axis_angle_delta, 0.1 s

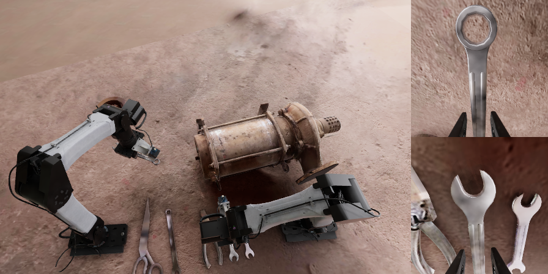R -28 -84 38, -1 3 -100, 16 -99 -3, 31. L 279 249 102, -1 1 -100, -90 44 1, 29. Camera -109 -7 864, 50 -2 -86, -6 -100 -1

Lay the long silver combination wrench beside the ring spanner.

right position: -0.2 -0.7 -2.2; rotation: -0.97 -0.05 0.24 2.1; gripper: 0.0
left gripper: 0.0
